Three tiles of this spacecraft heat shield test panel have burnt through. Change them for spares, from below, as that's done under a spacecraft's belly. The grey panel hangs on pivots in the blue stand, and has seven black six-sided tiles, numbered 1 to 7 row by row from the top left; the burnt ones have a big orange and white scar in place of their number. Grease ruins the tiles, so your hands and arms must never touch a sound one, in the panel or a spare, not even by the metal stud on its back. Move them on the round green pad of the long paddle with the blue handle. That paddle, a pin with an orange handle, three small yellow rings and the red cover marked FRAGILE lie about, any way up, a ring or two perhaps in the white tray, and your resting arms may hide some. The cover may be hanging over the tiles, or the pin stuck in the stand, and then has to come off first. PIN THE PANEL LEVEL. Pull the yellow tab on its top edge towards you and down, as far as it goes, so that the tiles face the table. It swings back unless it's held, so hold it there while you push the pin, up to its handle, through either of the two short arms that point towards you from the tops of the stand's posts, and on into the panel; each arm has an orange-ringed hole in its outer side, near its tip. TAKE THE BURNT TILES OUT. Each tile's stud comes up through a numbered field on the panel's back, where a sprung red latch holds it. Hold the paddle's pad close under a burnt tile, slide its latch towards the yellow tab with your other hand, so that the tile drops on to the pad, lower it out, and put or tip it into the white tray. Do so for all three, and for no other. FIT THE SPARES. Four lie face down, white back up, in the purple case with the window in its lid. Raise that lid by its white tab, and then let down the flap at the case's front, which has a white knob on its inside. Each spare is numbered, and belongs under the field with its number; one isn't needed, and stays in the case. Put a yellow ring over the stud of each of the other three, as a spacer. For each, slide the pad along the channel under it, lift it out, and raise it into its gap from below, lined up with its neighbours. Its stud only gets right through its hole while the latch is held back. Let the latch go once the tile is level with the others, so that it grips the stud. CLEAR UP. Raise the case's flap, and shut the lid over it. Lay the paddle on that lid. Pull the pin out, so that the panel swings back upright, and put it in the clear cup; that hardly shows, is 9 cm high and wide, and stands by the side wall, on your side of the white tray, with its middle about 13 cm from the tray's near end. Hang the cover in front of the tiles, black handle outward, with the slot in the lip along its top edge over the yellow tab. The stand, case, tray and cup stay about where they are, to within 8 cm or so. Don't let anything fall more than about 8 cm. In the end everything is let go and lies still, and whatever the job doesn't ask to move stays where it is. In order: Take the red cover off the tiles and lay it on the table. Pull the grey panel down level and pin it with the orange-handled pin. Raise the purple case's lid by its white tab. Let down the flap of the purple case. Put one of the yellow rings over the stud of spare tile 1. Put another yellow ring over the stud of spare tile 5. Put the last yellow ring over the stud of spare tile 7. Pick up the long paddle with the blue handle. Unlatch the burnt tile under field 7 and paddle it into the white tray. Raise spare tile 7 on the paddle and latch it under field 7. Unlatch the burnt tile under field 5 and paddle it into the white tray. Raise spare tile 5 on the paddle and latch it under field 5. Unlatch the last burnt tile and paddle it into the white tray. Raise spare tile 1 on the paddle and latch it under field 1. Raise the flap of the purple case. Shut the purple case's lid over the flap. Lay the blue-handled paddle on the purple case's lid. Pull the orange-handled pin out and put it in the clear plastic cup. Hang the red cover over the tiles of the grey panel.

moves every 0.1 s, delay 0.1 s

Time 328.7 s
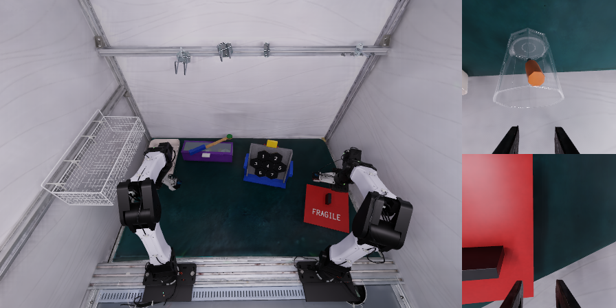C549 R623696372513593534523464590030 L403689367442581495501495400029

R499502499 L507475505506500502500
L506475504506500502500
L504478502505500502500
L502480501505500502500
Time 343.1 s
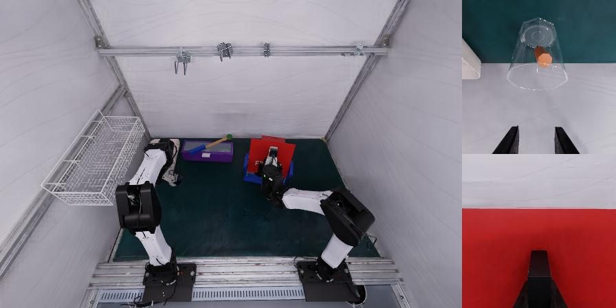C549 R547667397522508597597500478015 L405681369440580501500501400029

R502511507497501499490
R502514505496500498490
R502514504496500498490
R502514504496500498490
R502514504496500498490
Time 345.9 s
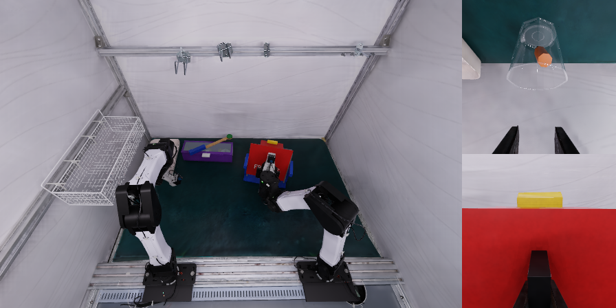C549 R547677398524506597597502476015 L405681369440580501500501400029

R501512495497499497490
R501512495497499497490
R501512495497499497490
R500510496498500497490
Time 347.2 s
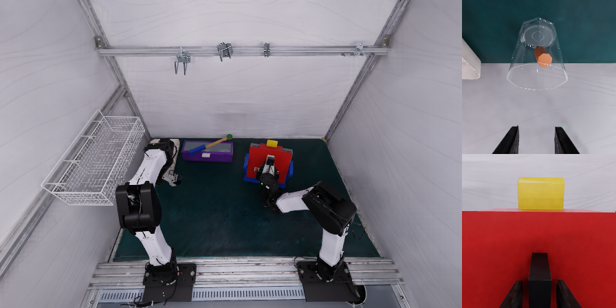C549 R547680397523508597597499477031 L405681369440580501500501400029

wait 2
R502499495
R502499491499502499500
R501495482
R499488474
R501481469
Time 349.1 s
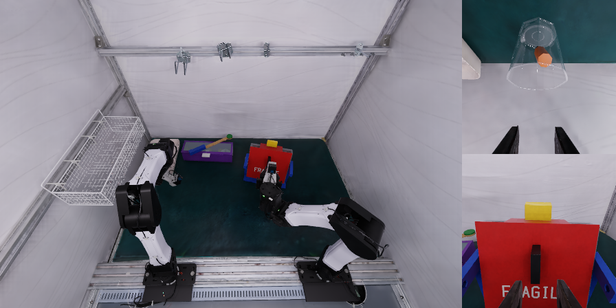C549 R544669379523507597597498478032 L405681369440580501500501400029

R502499499
hold
hold
hold
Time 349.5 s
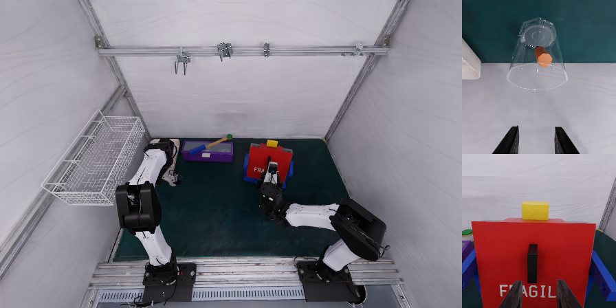C549 R545669379524508597597498476032 L405681369440580501500501400029

hold
hold
hold
hold
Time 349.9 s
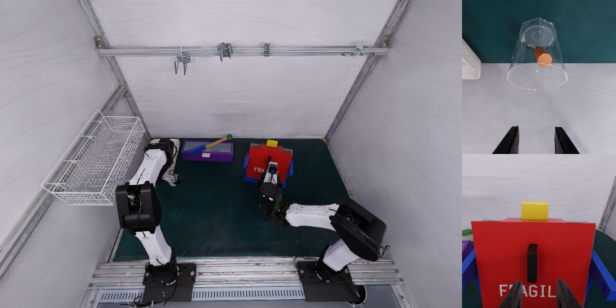C549 R545669379524508597597498476032 L405681369440580501500501400029

hold
hold
hold
hold
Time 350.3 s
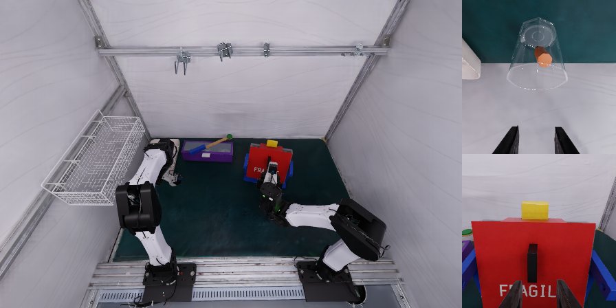C549 R545669379524508597597498476032 L405681369440580501500501400029

hold
hold
hold
hold
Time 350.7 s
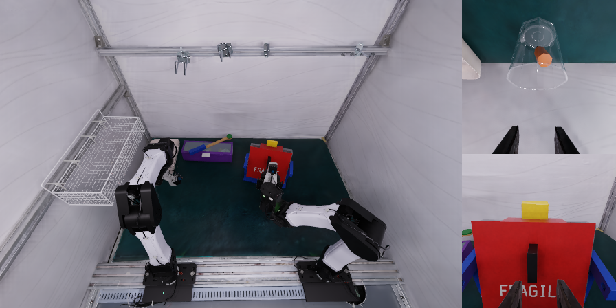C549 R545669379524508597597498476032 L405681369440580501500501400029

done
